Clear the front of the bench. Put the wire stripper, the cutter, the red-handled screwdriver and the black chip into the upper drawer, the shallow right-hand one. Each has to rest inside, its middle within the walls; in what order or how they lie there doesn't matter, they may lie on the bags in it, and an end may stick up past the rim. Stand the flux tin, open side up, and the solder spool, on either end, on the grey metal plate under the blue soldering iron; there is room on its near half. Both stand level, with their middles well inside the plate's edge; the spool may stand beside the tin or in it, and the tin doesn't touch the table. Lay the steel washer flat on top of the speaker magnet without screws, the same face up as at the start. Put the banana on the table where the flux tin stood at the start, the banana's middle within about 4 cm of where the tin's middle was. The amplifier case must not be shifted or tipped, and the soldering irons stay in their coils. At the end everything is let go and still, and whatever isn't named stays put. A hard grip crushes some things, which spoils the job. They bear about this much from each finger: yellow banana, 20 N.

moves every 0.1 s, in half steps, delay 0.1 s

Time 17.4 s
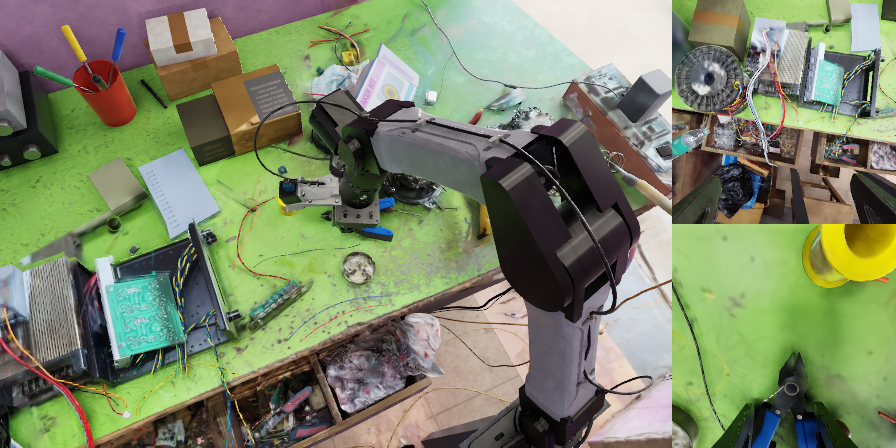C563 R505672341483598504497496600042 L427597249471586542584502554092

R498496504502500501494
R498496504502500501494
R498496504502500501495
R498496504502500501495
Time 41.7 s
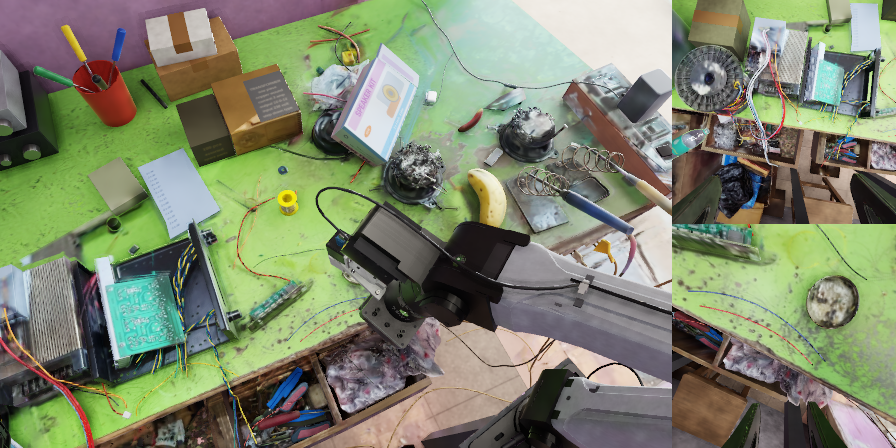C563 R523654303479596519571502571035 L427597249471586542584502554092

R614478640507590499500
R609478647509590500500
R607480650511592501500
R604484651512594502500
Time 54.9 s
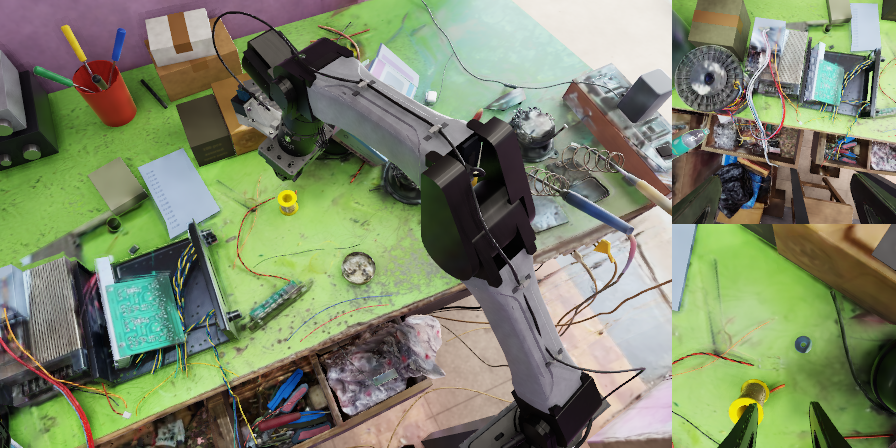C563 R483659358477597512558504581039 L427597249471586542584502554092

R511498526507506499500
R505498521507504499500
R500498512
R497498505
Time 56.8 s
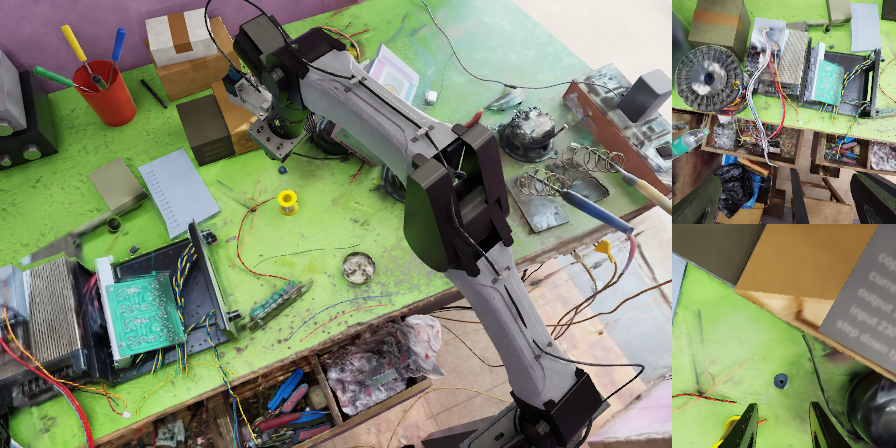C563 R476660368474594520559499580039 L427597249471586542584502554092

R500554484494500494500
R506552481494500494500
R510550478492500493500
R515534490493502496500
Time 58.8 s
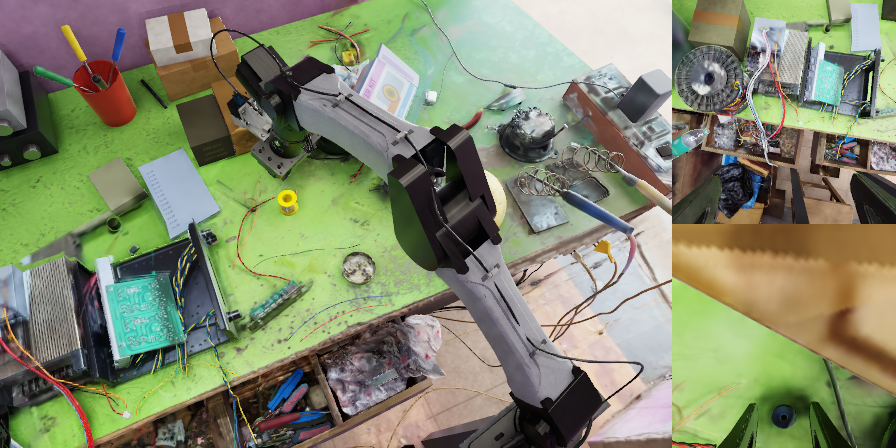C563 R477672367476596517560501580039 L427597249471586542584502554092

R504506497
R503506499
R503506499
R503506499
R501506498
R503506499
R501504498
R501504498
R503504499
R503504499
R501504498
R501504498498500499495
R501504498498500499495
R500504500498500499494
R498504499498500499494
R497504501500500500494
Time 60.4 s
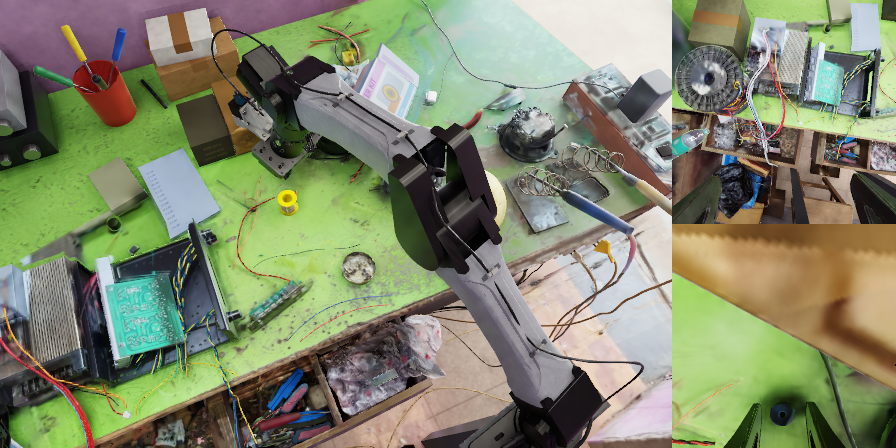C563 R478672367478596516561501579031 L427597249471586542584502554092

R495504502501500503494
R495504502501500503494
R496504500500500500494
R497504501500500500494
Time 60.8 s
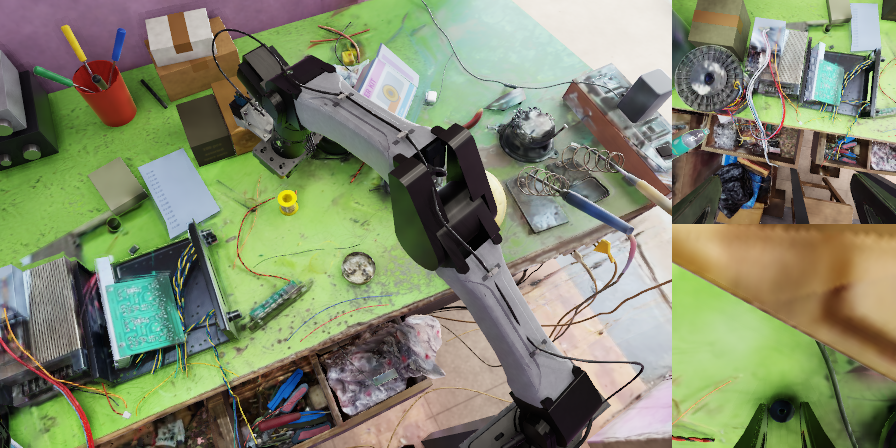C563 R478672367478596516561501579023 L427597249471586542584502554092

R495504502502500501494
R495504502502500501494
R496504500500498500494
R496504500500498500494
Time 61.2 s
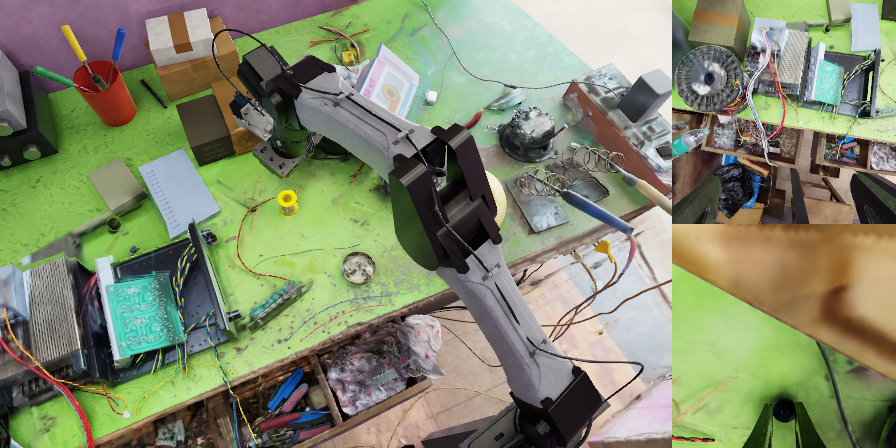C563 R478672367478596516561501579017 L427597249471586542584502554092

R496504500500498500495
R496504500500498500495
R496504500500498500507
R497504501
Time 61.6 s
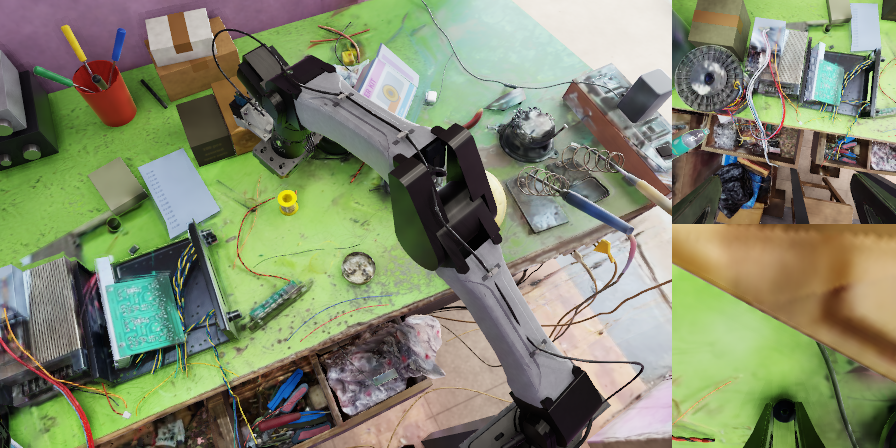C563 R478672367478596516561501579017 L427597249471586542584502554092

R497504501
R497504501
R497504501
R497504501
R497504501
R497504501
R497504501
R497504501
R497504501
R497504501
R497504501
R486432508510502508500
R476360514516504516500
R495356509516508513500
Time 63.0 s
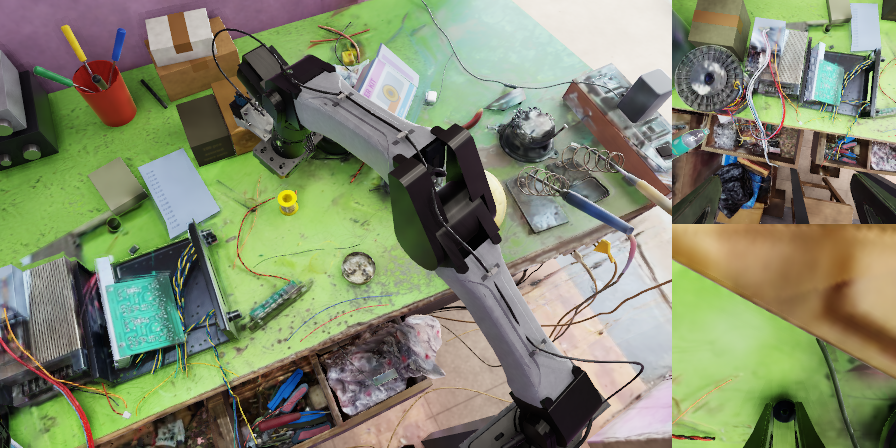C563 R480671365481597512561502579017 L427597249471586542584502554092

R509360509516512516500
R561368488514510512500
R603352479514508512500
R634334480521504516500
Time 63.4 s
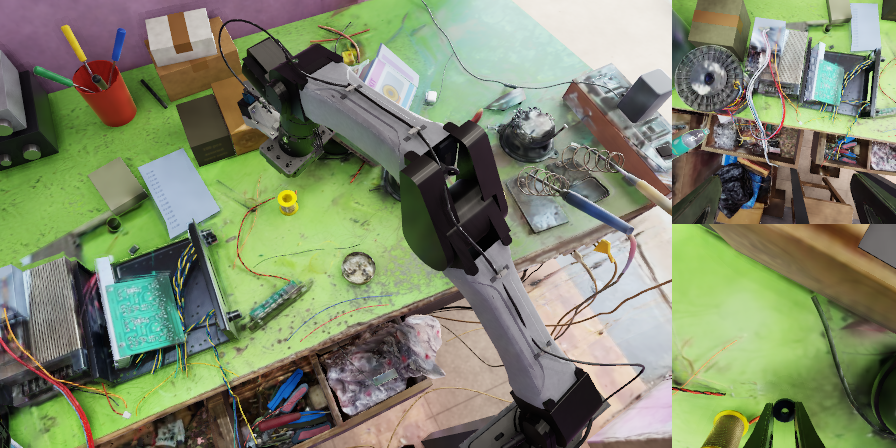C563 R489666360484598510566503575017 L427597249471586542584502554092

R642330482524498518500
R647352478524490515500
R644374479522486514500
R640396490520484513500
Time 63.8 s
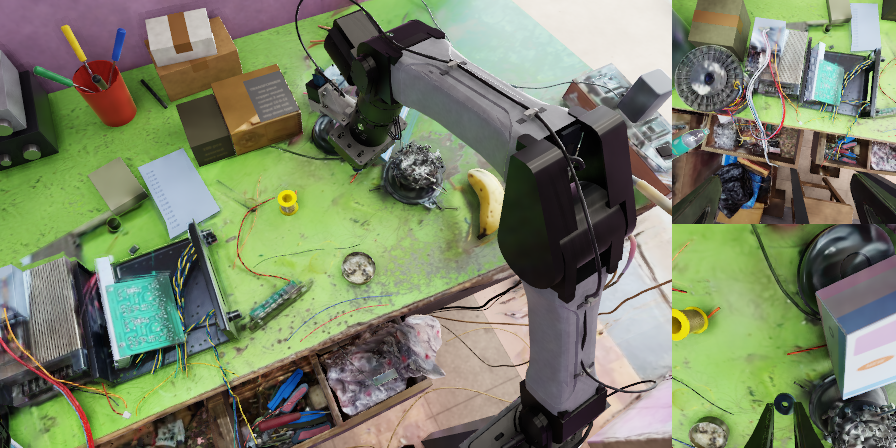C563 R517651356483598513568503573014 L427597249471586542584502554092

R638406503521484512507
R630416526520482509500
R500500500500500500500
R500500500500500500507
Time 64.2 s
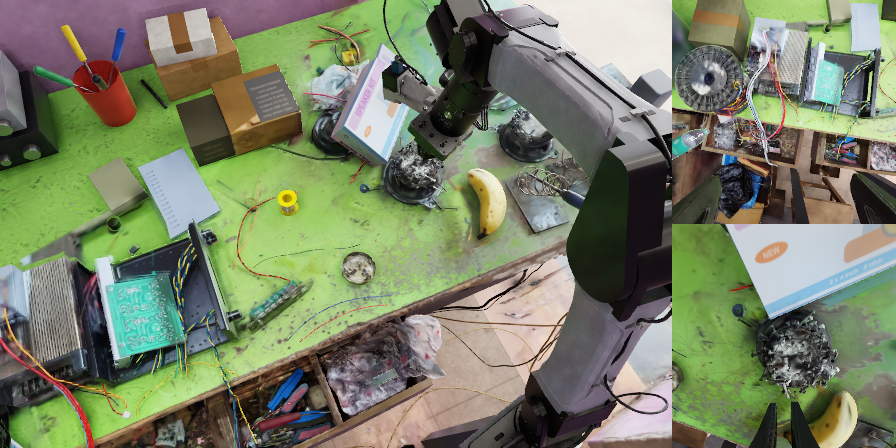C563 R540648358483598512569503572012 L427597249471586542584502554092

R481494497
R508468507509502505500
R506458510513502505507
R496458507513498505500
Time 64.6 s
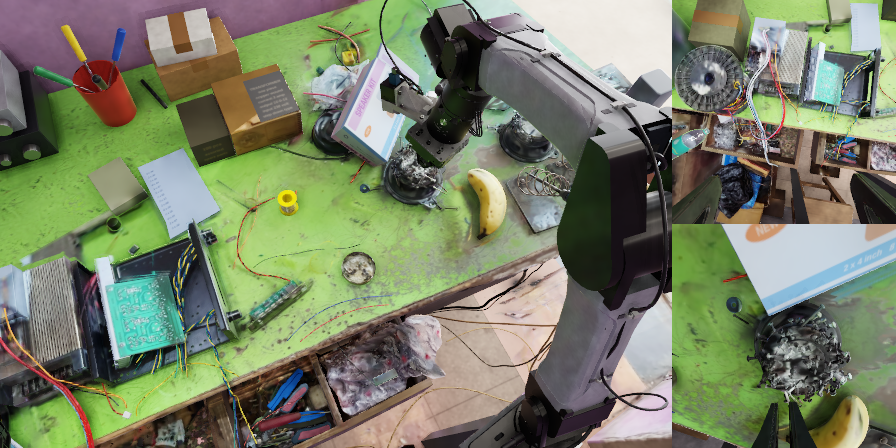C563 R537653356484599507569506572009 L427597249471586542584502554092

R494458506513498505500
R496458507513498505507
R496458507513498505500
R496458507513498505500
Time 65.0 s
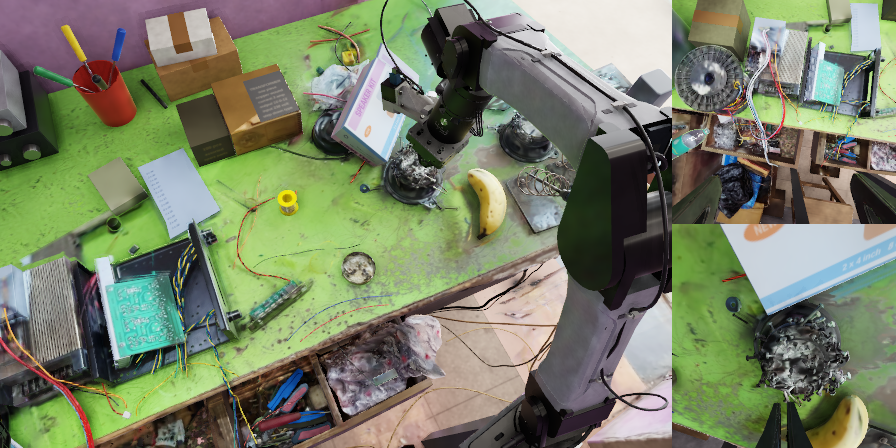C563 R537652356484598508569506572006 L427597249471586542584502554092

R496466507511498504507
R495480504507500504500
R495494504
R498500504501500503507
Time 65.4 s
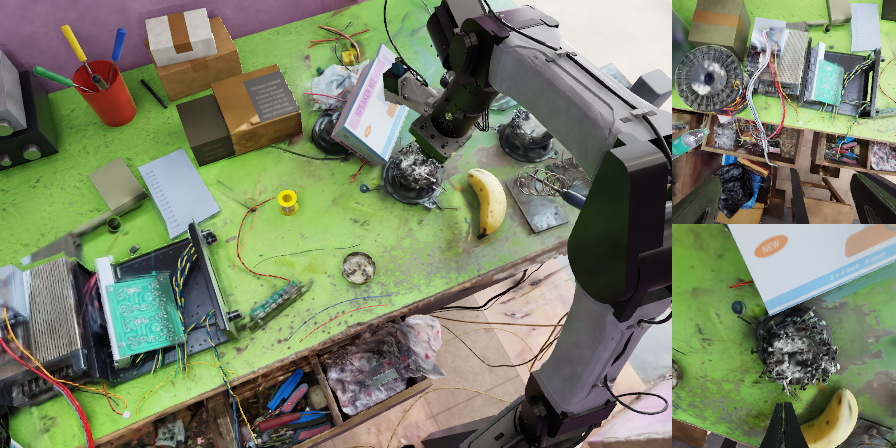C563 R537647356483598512568503573003 L427597249471586542584502554092

R496500503
hold
R499500502500500500507
hold
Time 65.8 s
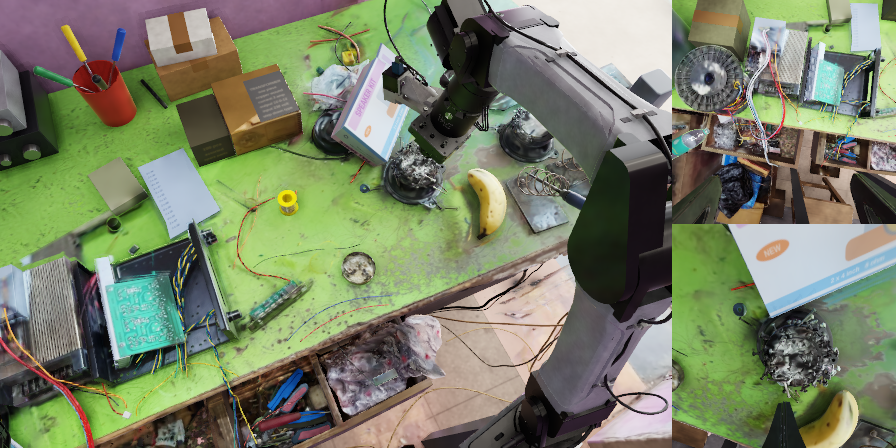C563 R536647357482598512568504573000 L427597249471586542584502554092

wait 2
R464470508504480493540
R429440513507460488540
R403450511504440480524
R396490498498428474500
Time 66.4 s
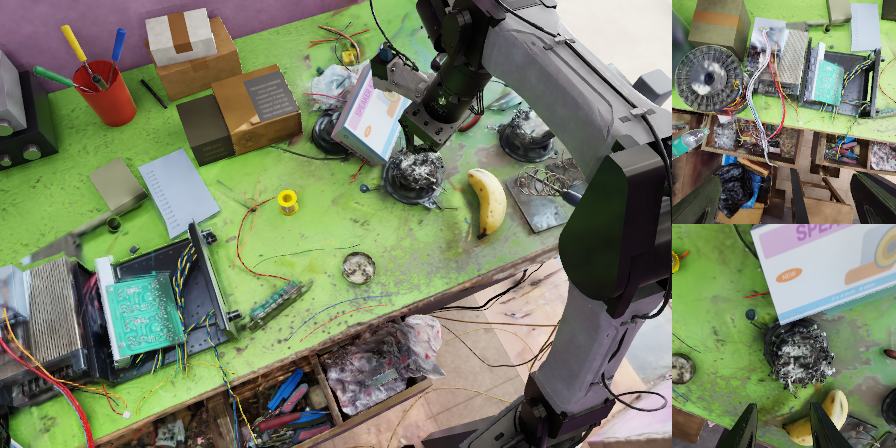C563 R528636358482597513557499582041 L427597249471586542584502554092

R408554493491424466500
R414590494492422464500
R450630486488440468500
R483654477483458472500
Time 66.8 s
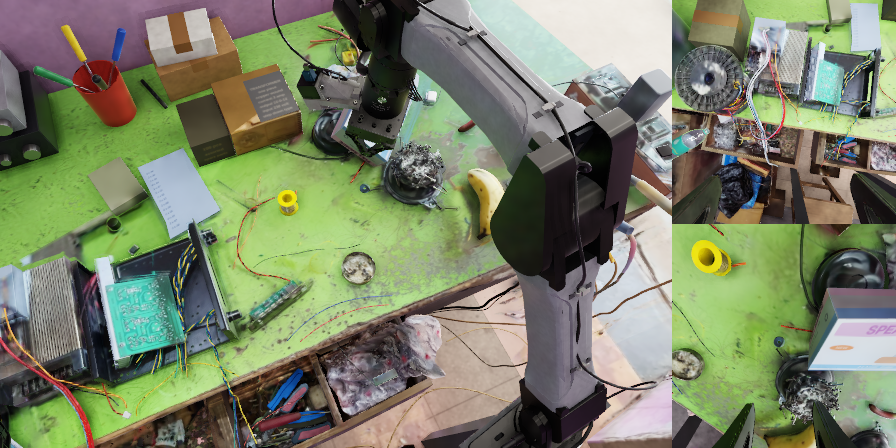C563 R511645356491600505521497598043 L427597249471586542584502554092

R507644479484476480500
R518632480486488483500
R516602484489492487500
R514580483491496488500
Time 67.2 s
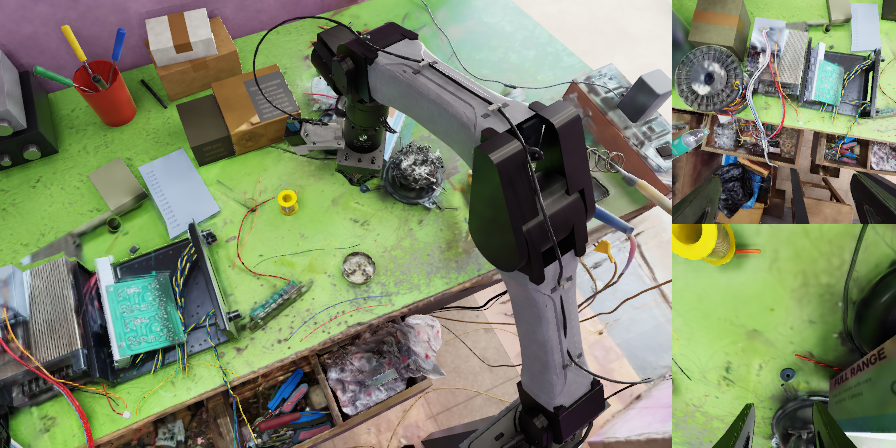C563 R511662355495600502512499599043 L427597249471586542584502554092

R521558491491500488500
R529548493491502488500
R527542492491502488500
R524540493492502489500
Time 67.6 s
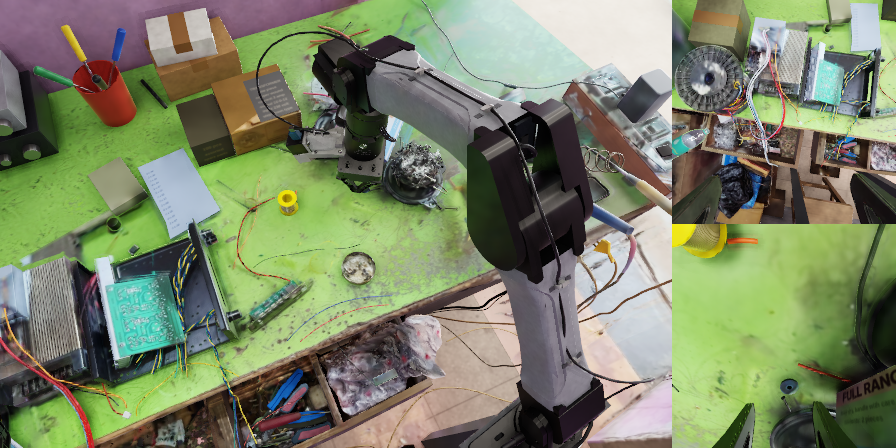C563 R511664356495600502512499599043 L427597249471586542584502554092

R521540491491500491500
R518540487491500491500
R518538487491500491500
R517536489491500491500
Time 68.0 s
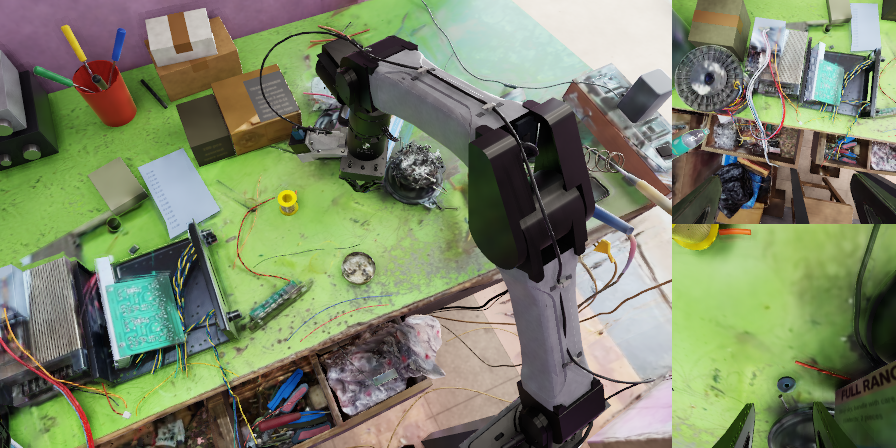C563 R512665356496600501513500599043 L427597249471586542584502554092

R514530492493500492500
R510522494495500493500
R506512497
R504502497
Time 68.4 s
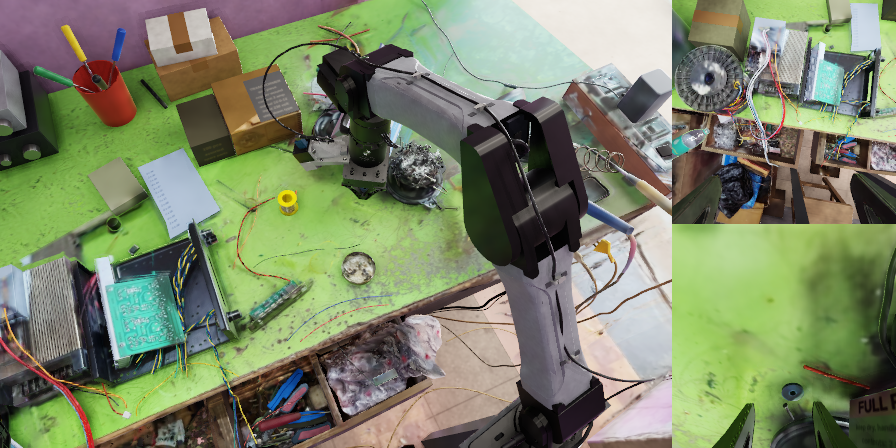C563 R514669355499600498513502599043 L427597249471586542584502554092

hold
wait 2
R498508499
R496518498
R497524496
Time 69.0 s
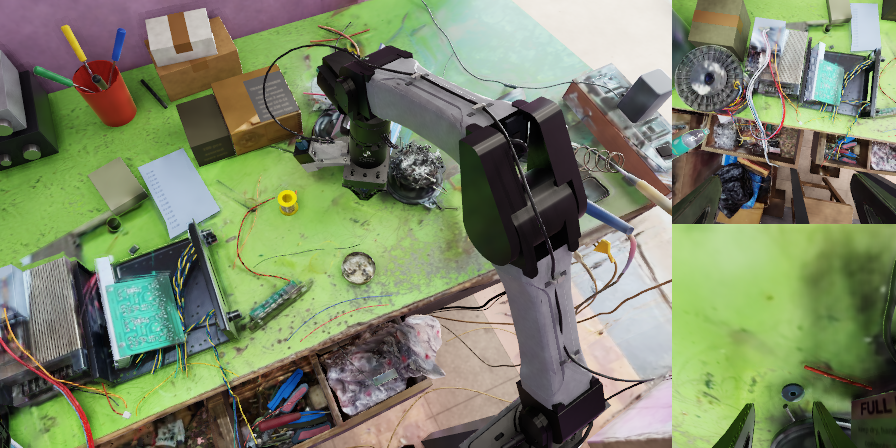C563 R514670355500600498513502599043 L427597249471586542584502554092

R498526499
R498518499
R497510501
R497508501
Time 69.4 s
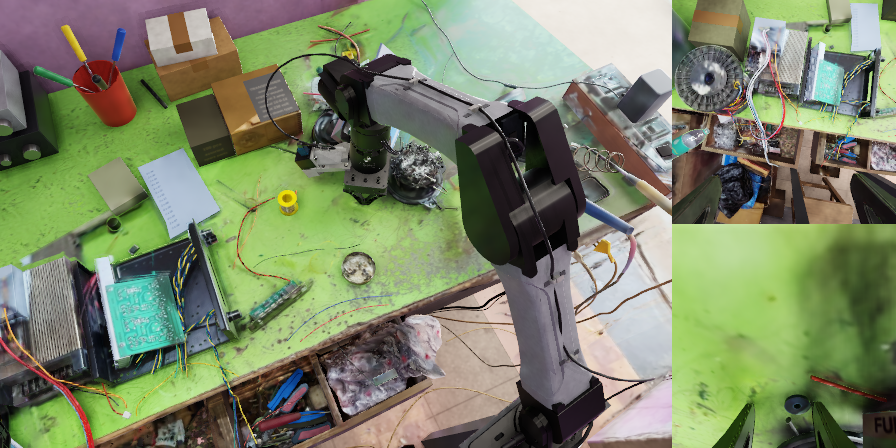C563 R514672354500600498513502599043 L427597249471586542584502554092

R497508501
R497508501
R497508501
R497508501
R497508501
R497508501
R497508501
R497508501
R497508501
R497508501
R496504500
R493498501
R491500500
R487500502
R489502503
R491506504
R491506504
R492506502
R491506504
R492506502
R492506502
R492506502
R492506502
R494506503
R494506503
R494506503
R494506503
R494506503
R494506503
R493496505
R491488504
R491488504
R493486505
R491492504
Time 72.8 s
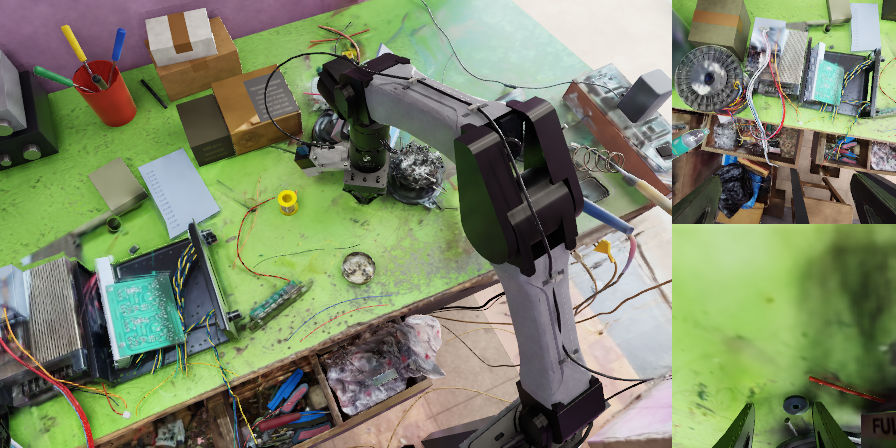C563 R514672355500600497513503599043 L427597249471586542584502554092

R493498505
R494502503
R494506503
R493506501
R495506502
R495506502
R495506502
R495506502
R493506501
R493506501
R495506502
R495506502
R495506502
R495506502
R493506501
R496506500
R496506500500500500495
R496506500500500500495
R495506497499500502494
